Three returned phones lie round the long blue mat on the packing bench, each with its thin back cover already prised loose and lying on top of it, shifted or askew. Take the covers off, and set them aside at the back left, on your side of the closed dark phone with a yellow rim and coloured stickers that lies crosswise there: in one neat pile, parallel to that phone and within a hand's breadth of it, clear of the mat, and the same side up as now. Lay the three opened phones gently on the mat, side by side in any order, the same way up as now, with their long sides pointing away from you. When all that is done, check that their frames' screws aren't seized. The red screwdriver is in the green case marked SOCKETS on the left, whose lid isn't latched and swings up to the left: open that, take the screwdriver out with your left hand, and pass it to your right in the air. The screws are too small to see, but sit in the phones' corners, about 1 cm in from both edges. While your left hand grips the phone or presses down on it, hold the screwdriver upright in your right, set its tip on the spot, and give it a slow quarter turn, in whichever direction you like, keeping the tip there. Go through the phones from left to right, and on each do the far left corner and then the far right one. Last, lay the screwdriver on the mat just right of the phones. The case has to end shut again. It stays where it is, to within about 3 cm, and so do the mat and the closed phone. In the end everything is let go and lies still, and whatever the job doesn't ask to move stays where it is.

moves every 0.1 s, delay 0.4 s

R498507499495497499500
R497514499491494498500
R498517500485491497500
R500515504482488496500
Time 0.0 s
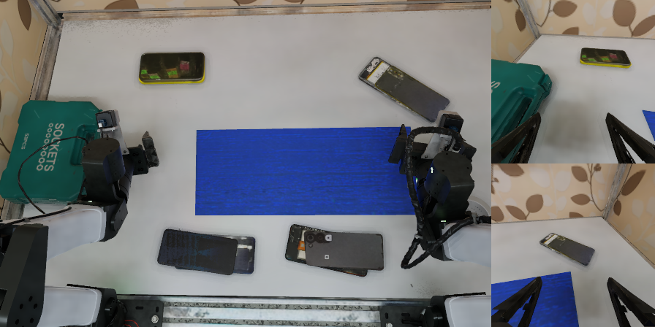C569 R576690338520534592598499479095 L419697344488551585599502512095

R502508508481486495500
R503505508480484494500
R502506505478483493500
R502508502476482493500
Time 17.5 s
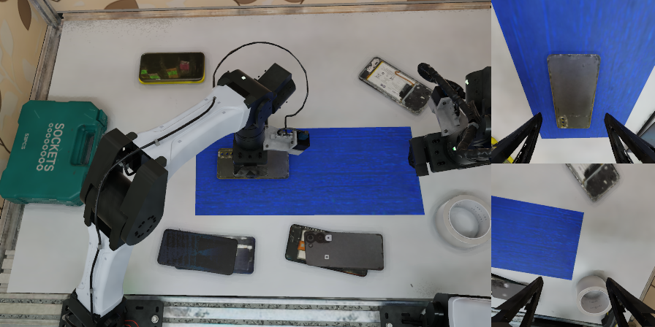C569 R575684321496597524599500514092 L488702331500600500496500400091

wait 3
L502504503
L504508504502500498500
L503515503
L501522500500500500500
L498525497
L498523497
L497522496
L496520495498500502500
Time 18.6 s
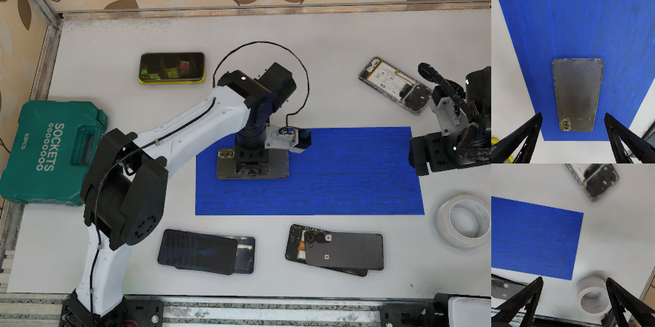C569 R575684321496597525599500514092 L489703333502600502496502400091

L496516495498500502500
L496514495498500502500
L496512495498500502500
L496512495497500502500
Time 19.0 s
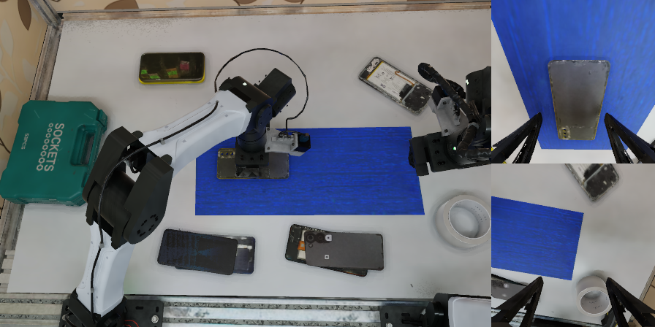C569 R575684321496597525599500514092 L489706333502600502496502400091

L496511495497500502500
L496511495497500502500
L496509495498500502500
L497506496
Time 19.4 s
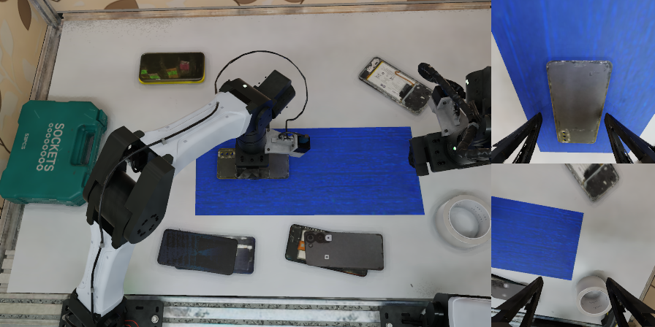C569 R575684321496597525599500514092 L489707333502600502496502400091

L499502499
hold
hold
hold
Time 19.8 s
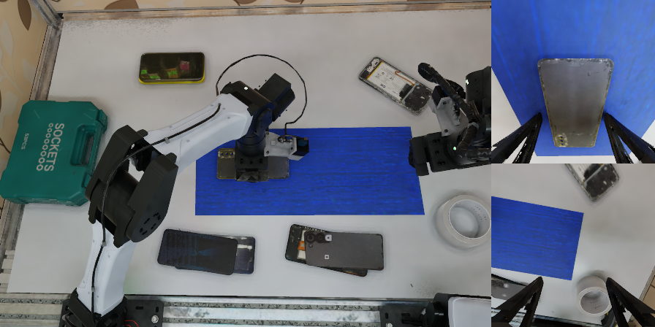C569 R575684321496597525599500514092 L488710332501600500496500400091

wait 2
L499501499500500501495
L499501499500500501495
L499501499500500501494
L499501499500500501494
L499501500500500501494
L499501500500500501494
L499501500500500501494
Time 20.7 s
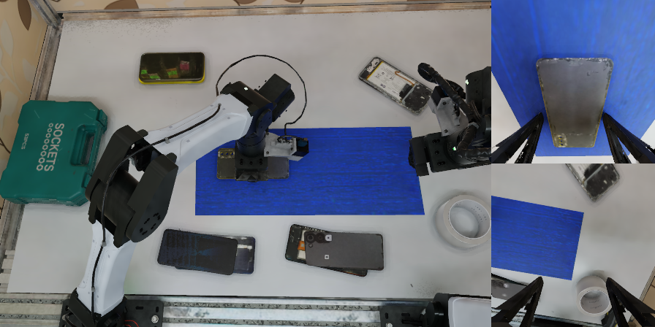C569 R575684321496597524599500514092 L488710332501600500496500400086

L499501500500500501494
L499501500500500501494
L499501500500500500494
L499501500500500500494
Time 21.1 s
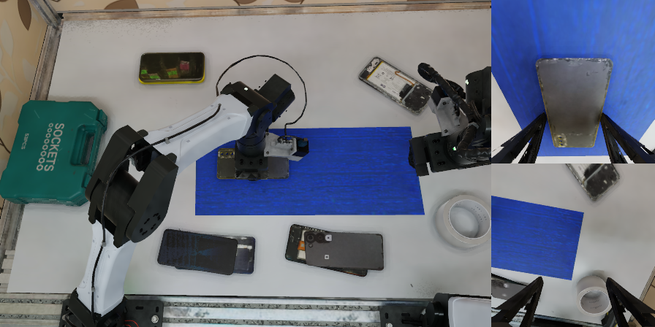C569 R575684321496597524599500514092 L488710331501600500496500400078

L499501500500500500495
L499501500500500500495
L499501500500500500507
hold
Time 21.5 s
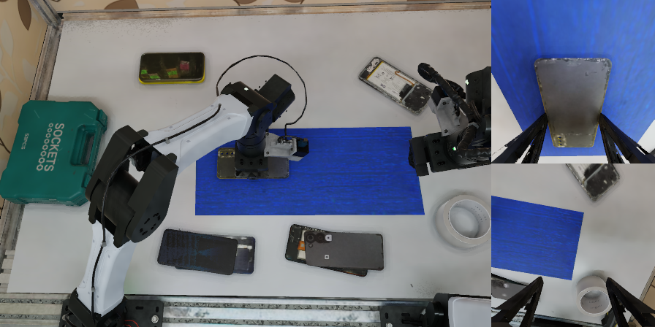C569 R575684321496597524599500514092 L488710331501600500496500400074

hold
hold
L498498498499500501500
L497495496498500502500
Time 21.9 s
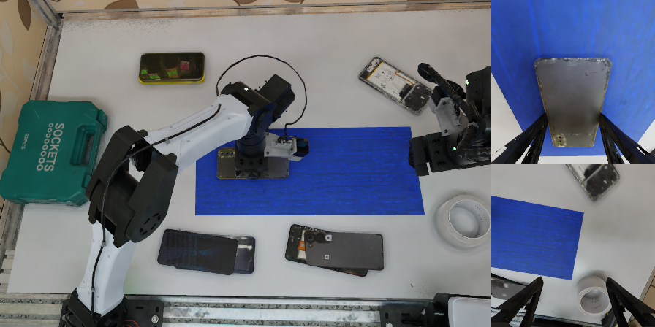C569 R575684321496597524599500514092 L488710331501600500496500400074

L494488494497500503500
L492480492496501503500
L482471506498502502500
L474463521501503499500
L461465535503503497500
L451470543504501497500
L446473542504502497500
L448473540505503497500
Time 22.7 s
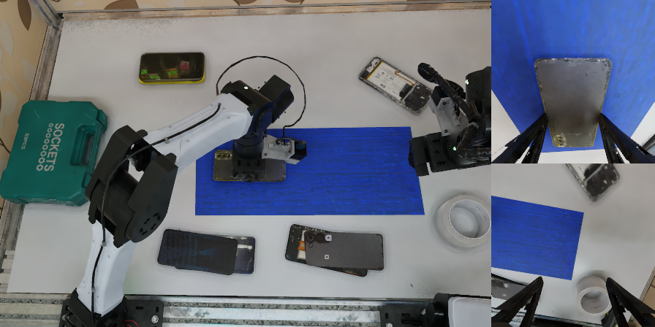C569 R575684321496597524599500514092 L485709330497600497494496400074

L451474539505505497500
L451475539504505497500
L450478539503504498500
L448484537502504499500
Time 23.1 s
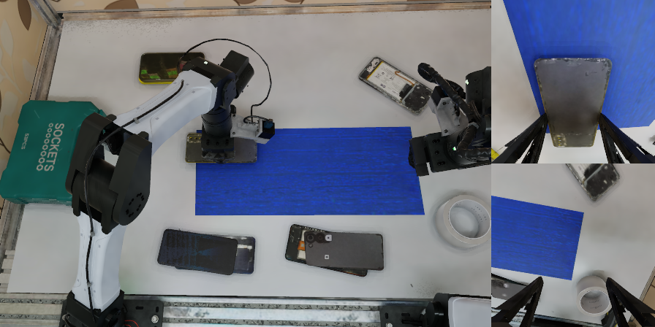C569 R575684321496597524599500514092 L468707342497600495497495400074

L449490534501504499500
L451490533501503499500
L462492532503502499500
L470495529504502499500
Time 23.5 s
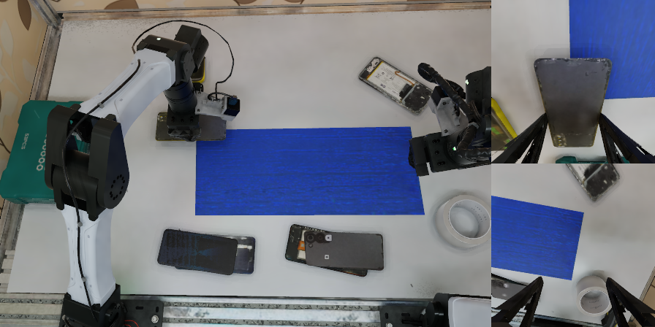C569 R575684321496597524599500514092 L452704355499600498497498400074

L483497516503502499500
L491498507501502499500
L498494504
L500491504
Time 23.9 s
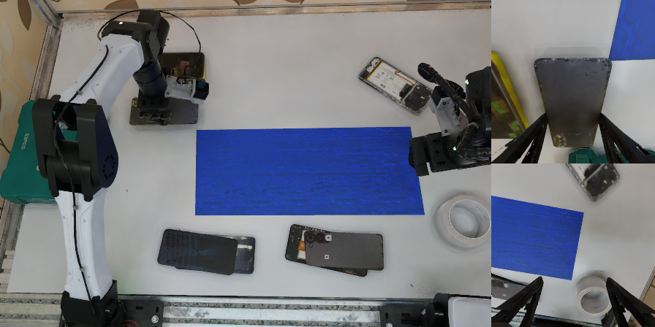C569 R575684321496597524599500514092 L436706366499600499498499400074

L501491505
L501491505
L501491505
L501490505
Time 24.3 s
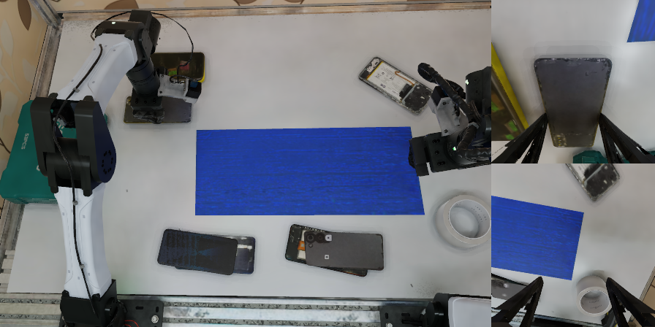C569 R575684321496597524599500514092 L433708367499600498496498400074

L501490505
L501490504
L501492502
L500495500
L500496499
L500496500
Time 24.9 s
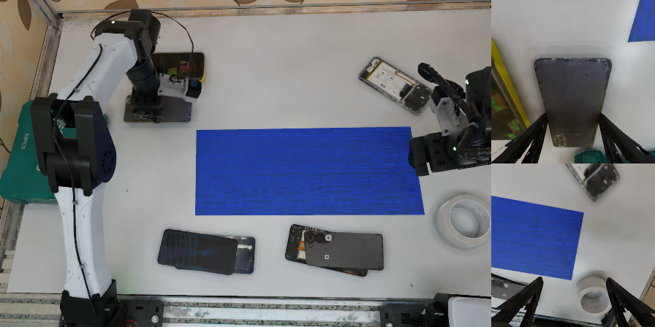C569 R575684321496597524599500514092 L433708368499600499496499400074

L500496500
L500496501
L500496501
L500496501
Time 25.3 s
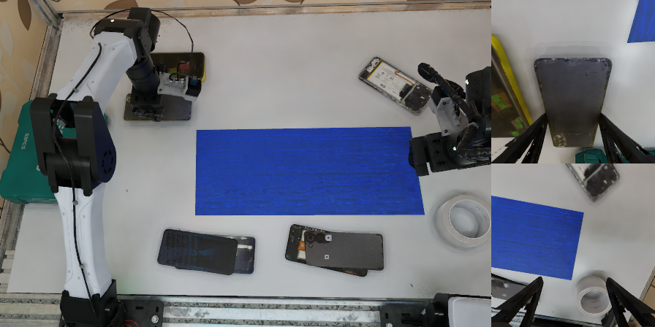C569 R575684321496597524599500514092 L433707368499600499496499400074

L500497501
L500497501
L500497501
L500497501
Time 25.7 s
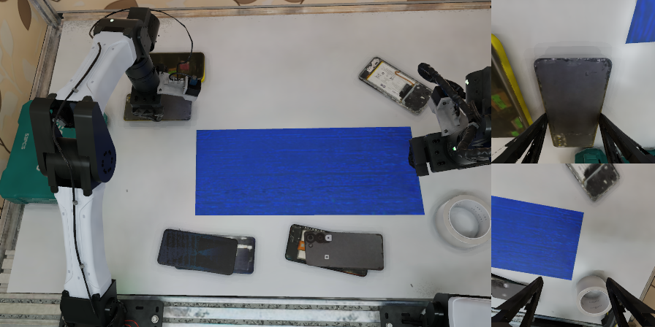C569 R575684321496597524599500514092 L433707368500600499496499400074

L500497501
L500497501
L500498501
L500498501
L500498501
L500498500
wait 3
L500503499
L500503499
L500503499
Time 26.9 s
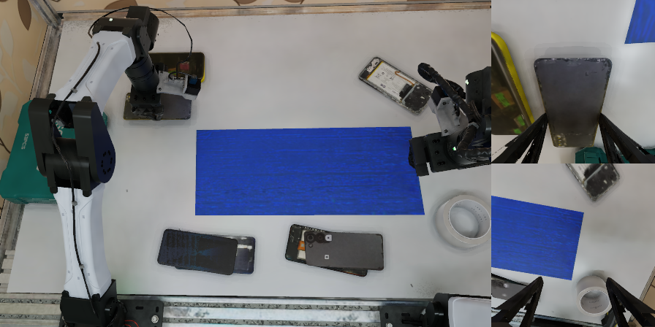C569 R575684321496597524599500514092 L433706369500600500496500400074

L500505501
L500508502501500500500
L500510502
L500513501
L500512499
L500512498499500500500
L500509498
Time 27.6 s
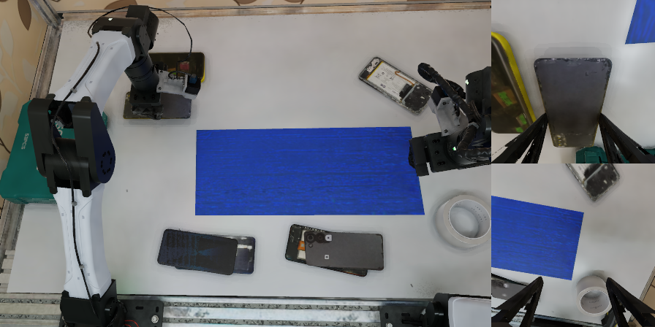C569 R575684321496597524599500514092 L433706369500600501496501400074

L500506499
L500506499
L500506498
L500506498498500500520
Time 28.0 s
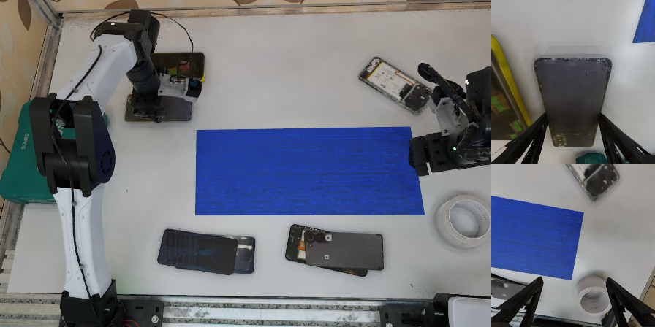C569 R575684321496597524599500514092 L433708369500600501496501400074

L500506498498500500520
L500504499499500500513
L499504499
L500504499
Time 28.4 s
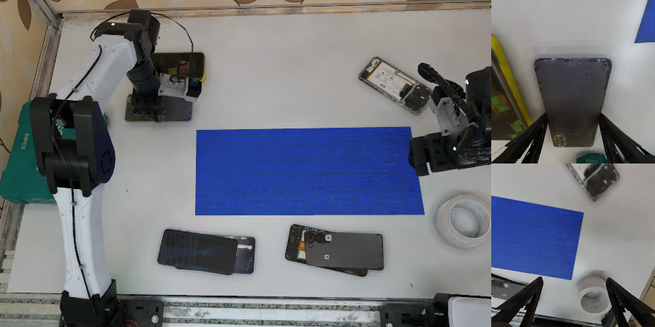C569 R575684321496597524599500514092 L433709369500600501496501400077

L500504499
L500504499
L500504499
L500504499
L500504499
L500504499
L500504499
L500503499
L500502499
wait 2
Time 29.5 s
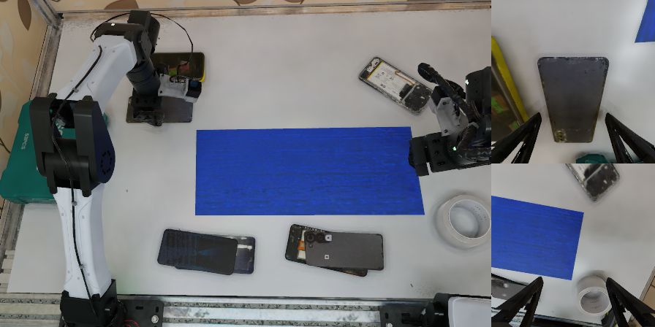C569 R575684321496597524599500514092 L433709369500600501496501400093

hold
hold
L500496499499500500500
L500493497
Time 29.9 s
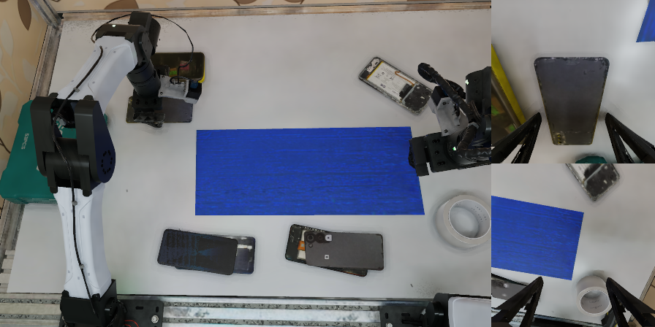C569 R575684321496597524599500514092 L433710368500600500496500400093

L500488496498500501500
L500484495
L500476499500500500500
L501469504503500500500
L503463494504500500500
L505459481505500500500
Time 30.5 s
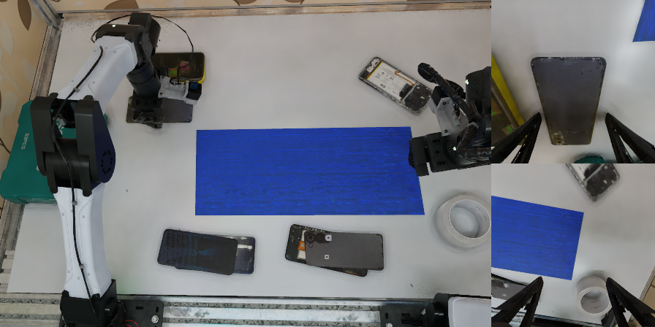C569 R575684321496597524599500514092 L433709368500600499496499400093

L508458460504501500500
L510456452506502499500
L514462447508503499500
L515471445508503499500
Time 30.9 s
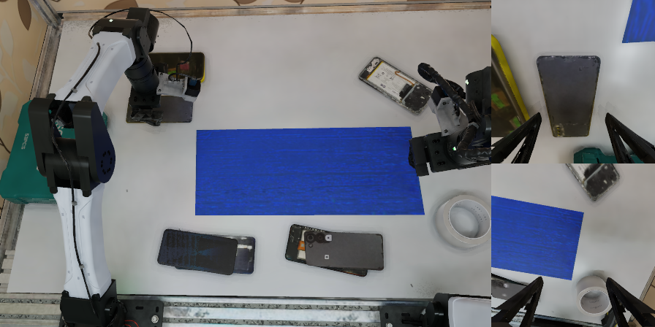C569 R575684321496597524599500514092 L433706366500600498496498400093

L515480438506503499500
L514485434505503499500
L514486430505503499500
L514487428505502499500
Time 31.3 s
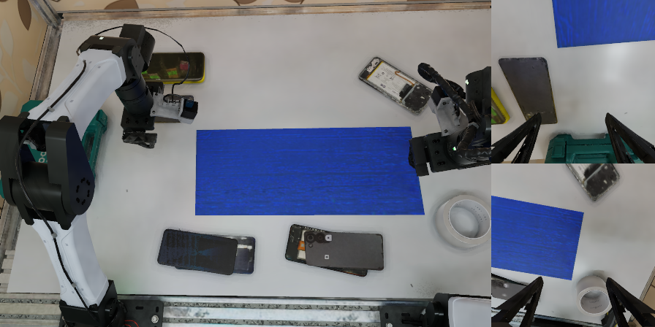C569 R575684321496597524599500514092 L434698347500600496493496400093

L515490430505502499500
L515494432505501499500
L513501441505500498500
L512507449505499498500
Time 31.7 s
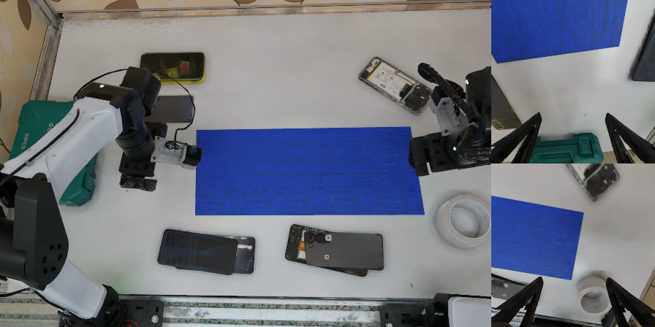C569 R575684321496597524599500514092 L436696321499600495488495401093

L509511463505498498500
L509513473504499498500
L506511486504498498500
L504508493503498499500
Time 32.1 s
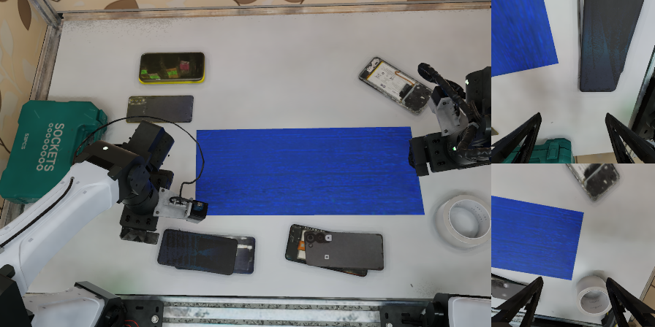C569 R575684321496597524599500514092 L439696297499600497482497402093

L503502500503498498500
L504498503504498498500
L504496504504499498500
L503496503503499498500
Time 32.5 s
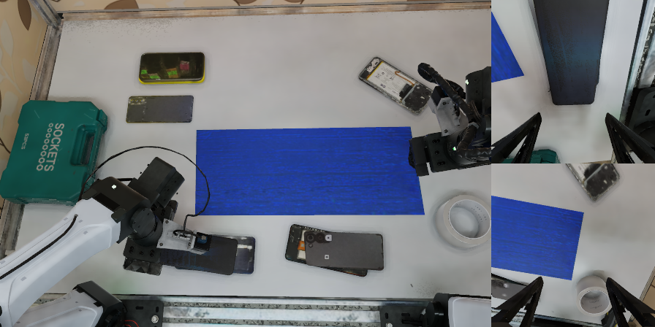C569 R575684321496597524599500514092 L440702286498600497481496402093

L502496502503499499500
L502496502503500499500
L502496502
L501498501
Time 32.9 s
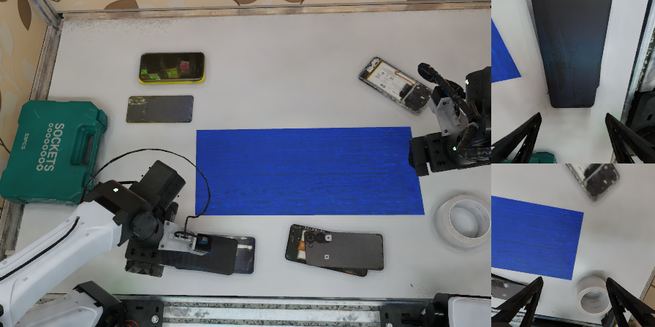C569 R575684321496597524599500514092 L441703286499600497482497402093

hold
hold
hold
hold
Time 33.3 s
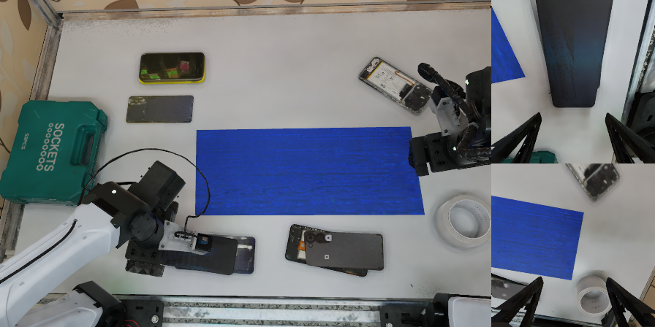C569 R575684321496597524599500514092 L441702287500600499482499402093

L503504503502500499500
L507507506503500498500
L506513504
L504517502501500499500
L501519500
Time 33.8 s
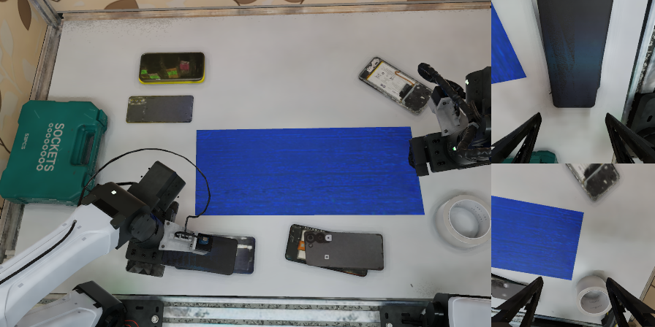C569 R575684321496597524599500514092 L441702287500600500482500402093

L501517501
L501512501499500500500
L501509500
L500506500
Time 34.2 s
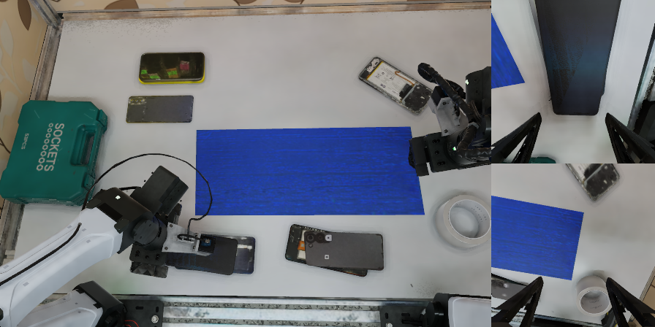C569 R575684321496597524599500514092 L442706287501600501482502402093

L500504500
L500502500
hold
hold
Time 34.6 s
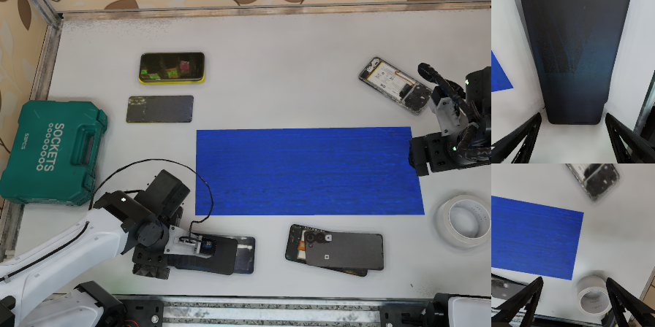C569 R575684321496597524599500514092 L442709286501600501482501402093

hold
hold
hold
hold
hold
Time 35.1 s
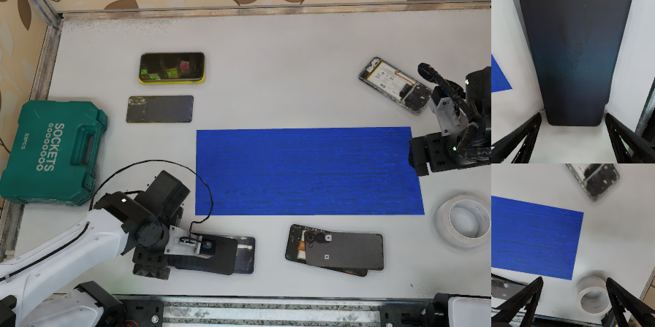C569 R575684321496597524599500514092 L442710286501600501482501402093

hold
L501500500500500500495
L501500500500500500495
L501500500500500500492
L501500500500500500492
L501499501500500500492
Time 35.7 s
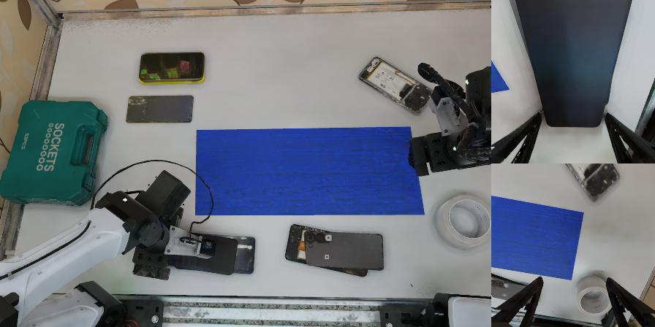C569 R575684321496597524599500514092 L442710286501600500482500402092

L500499500500500500492
L500499501500500500492
L501499501500500500492
L501499501500500500492
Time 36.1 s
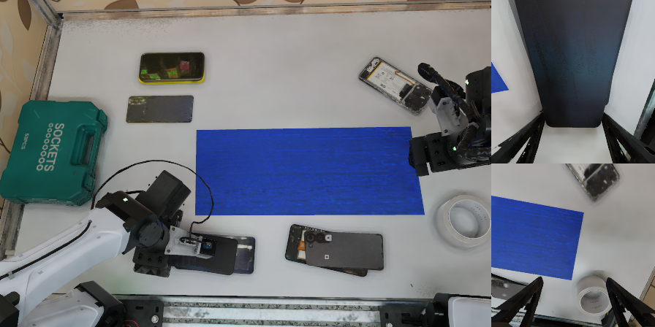C569 R575684321496597524599500514092 L442710286501600500482500402082

L501499500500500500495
L501499501500500500495
L500499501500500500506
hold
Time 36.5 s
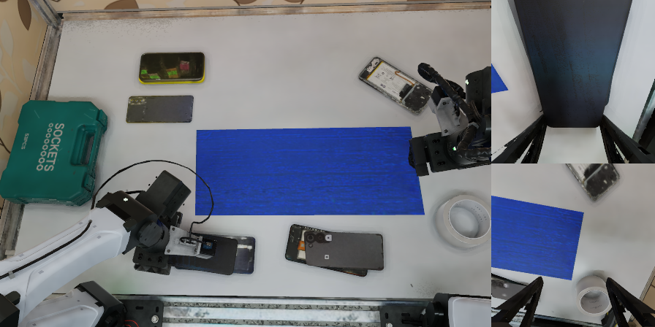C569 R575684321496597524599500514092 L442710286500600500482500402074

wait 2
L499497498499500501500
L497494495498500502500
L494488491496500503500
L492483488495500503500
L492469505498502501500
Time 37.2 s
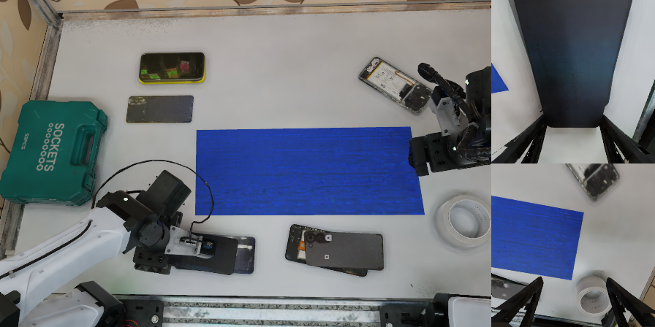C569 R575684321496597524599500514092 L442710286500600500482500402074

L493458521501505499500
L488459546503503498500
L481468560503501499500
L473484565499499501500
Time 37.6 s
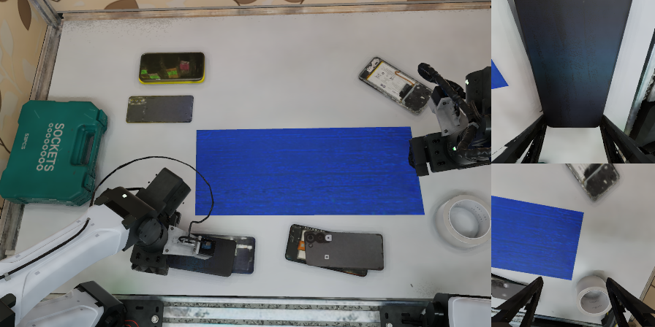C569 R575684321496597524599500514092 L441707285498600497482497402074

L471494566498500502500
L471498565498500501500
L472499565498500501500
L472500564498499501500
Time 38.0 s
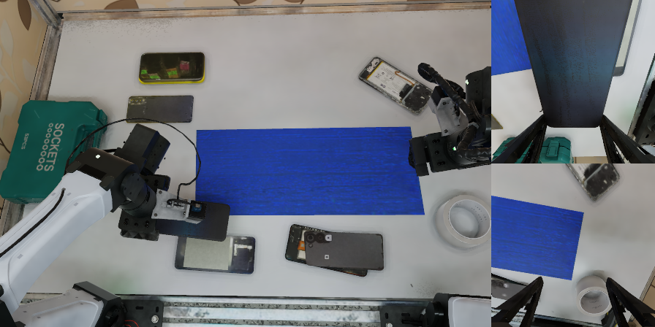C569 R575684321496597524599500514092 L439694302502600502485502401074

L473501564497499501500
L473502560497499501500
L474503556497499501500
L476506550497499501500
